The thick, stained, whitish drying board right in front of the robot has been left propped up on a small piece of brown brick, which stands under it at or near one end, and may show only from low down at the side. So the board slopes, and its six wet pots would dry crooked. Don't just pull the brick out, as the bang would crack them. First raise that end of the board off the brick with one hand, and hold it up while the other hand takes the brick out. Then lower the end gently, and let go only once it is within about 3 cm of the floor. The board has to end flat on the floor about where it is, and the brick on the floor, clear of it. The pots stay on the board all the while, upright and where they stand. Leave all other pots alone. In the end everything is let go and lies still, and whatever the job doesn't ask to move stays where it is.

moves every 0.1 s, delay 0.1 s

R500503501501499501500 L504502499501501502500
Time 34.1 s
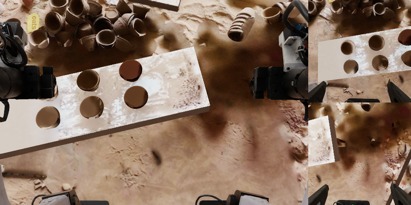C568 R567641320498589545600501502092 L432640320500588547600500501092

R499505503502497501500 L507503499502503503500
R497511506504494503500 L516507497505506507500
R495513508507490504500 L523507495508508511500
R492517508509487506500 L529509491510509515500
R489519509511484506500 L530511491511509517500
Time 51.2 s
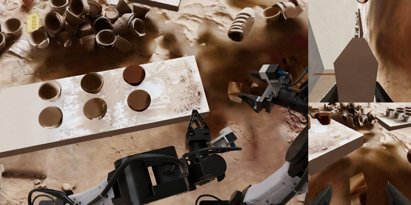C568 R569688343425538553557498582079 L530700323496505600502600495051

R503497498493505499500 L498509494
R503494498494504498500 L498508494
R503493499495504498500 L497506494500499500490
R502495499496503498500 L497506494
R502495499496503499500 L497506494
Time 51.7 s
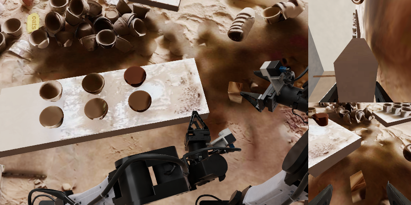C568 R570686342429544555561499579079 L531703323496507600500600493051

R501495499495503499500 L497506494
R501496500496503500500 L497506494
R500497500497502500500 L497506494
L497506494
L497506494
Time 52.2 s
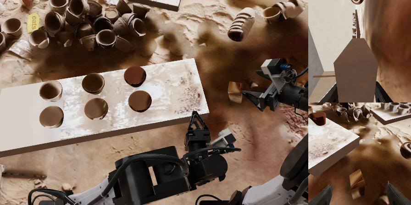C568 R571684342432547556563499578079 L531703323497507600500600493051

L497506495
L497506495
L497506495
L497506495
L497506496
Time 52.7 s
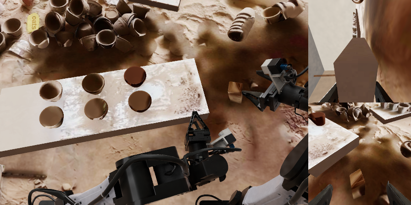C568 R571684342432548556564501577079 L531703323496507600499600493051

L497506497
L498506497
L498506497
L497506498498501500514
L498506499497501500500
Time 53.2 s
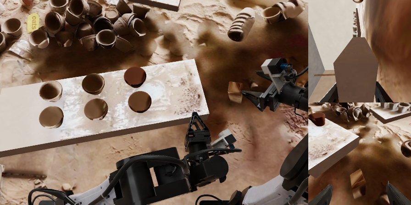C568 R571684341432548556564501577079 L531703322495506600499600494051

L497506500494503499506
L498512501491505498495
L497513503488506496504
L496513505486506494506
L496516507483506492511
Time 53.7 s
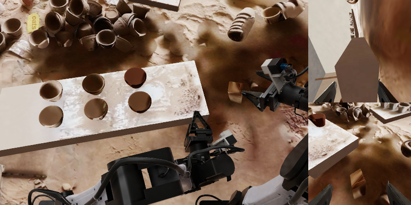C568 R571684341432548556564501577079 L531702322496513599492599487062

L496519509480505491508
L495521511477504491512
L495522511474504491509
L494521510473503492511
L494520509474503493507
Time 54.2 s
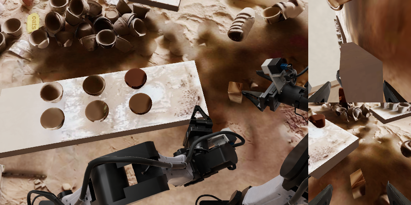C568 R571684342432548556564501577079 L532704324502535594489593466080

L494521507473502492507
L493523505472501492505
L493524503472499492500
L493525501472497492500
L493524499472496492500
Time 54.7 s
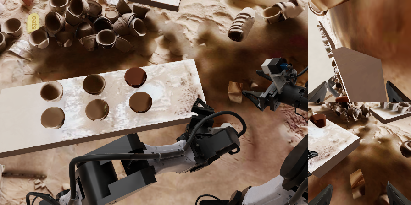C568 R571684342432548556564501577079 L533705327504555583483583446088

L493523497473495491500
L493520494475493490500
L493516491477492489500
L493506489480491489500
L493496488483490489500
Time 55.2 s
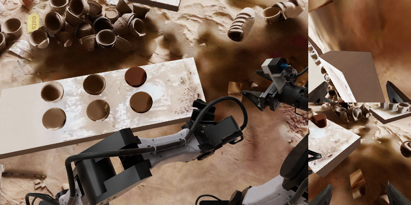C568 R571684342432548556564501577079 L532706325503572570477568431089

L494477489487490488500
L497459492491489486500
L501443495494488484500
L503439495496488483500
L502453496496488484500
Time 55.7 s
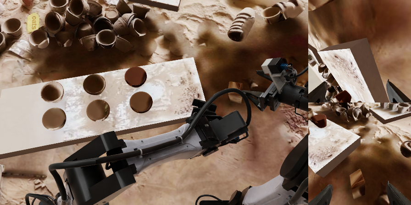C568 R571684342432548556564501577079 L530695320501579562475560424089

L499468497496488486500
L496485499495488488500
L495493501495489489500
L495496502495489489500
L495496502495489489500
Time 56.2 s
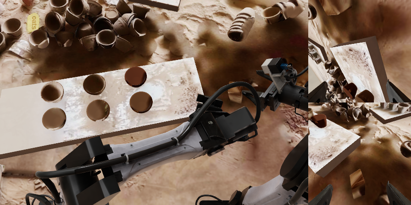C568 R571684342432548556564501577079 L532685318503578562477561424089

L495496502495489489500
L495496502495489489500
L495496502496489489500
L496496503498490491500
L496499503498492494500
L497502503499494496500
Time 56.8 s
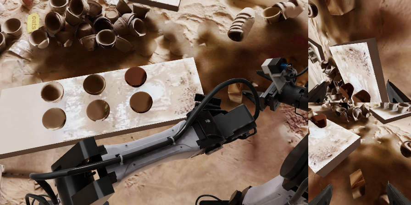C568 R571684342432548556564501577079 L532684318506580560486560421089

L498503502499496498500
L499502501
hold
hold
hold
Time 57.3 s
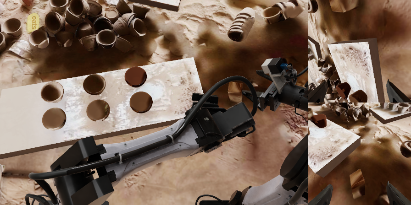C568 R571684342432548556564501577079 L531684318505580559492559420089

hold
hold
hold
hold
hold
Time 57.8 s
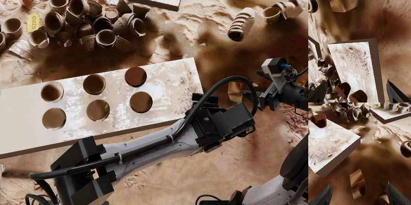C568 R571684342432548556564501577079 L531684318505580559492559420089

hold
hold
hold
hold
hold
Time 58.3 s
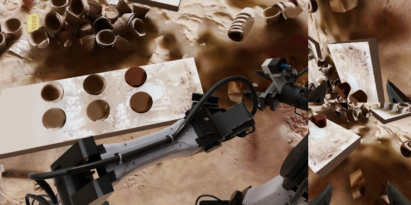C568 R571684342432548556564501577079 L531684318505580559492559420089

hold
hold
hold
hold
hold
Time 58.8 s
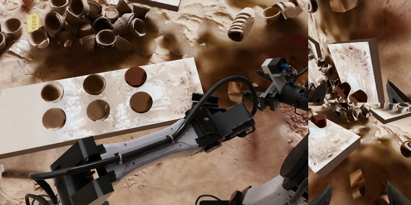C568 R571684342432548556564501577079 L531684318505580559492559420089

done
